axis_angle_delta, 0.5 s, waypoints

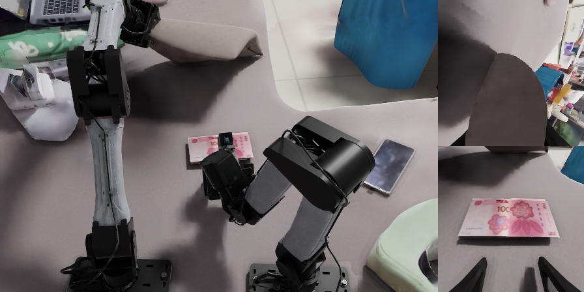R 265 -24 24, 82 13 -56, 16 -99 1, 70. L 595 179 183, 59 -34 -73, 68 -26 68, 61. Camera -373 -36 871, 65 3 -76, 4 -100 0

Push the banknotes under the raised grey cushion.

right position: 1.9 0.8 -1.1; rotation: 0.90 -0.38 0.22 0.6; gripper: 7.0
left position: -0.1 0.1 -0.2; rotation: 0.38 0.92 0.05 1.5; gripper: 3.5
